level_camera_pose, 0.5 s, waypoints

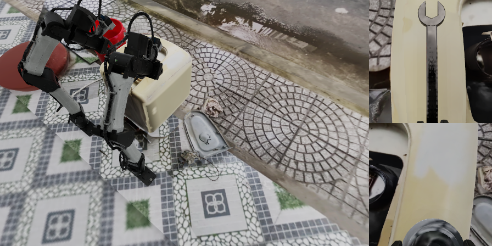R -122 574 592, 28 72 63, 90 3 -43, 47. L -334 574 728, 48 74 47, 74 -5 -67, 13. Camera 983, 0 87 49, 100 0 0
R470643398528572563590503457047 L416643432548574547574495433013

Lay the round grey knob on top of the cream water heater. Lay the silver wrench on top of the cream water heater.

R470651401526577558591500459002 L418651433538582542574501433000
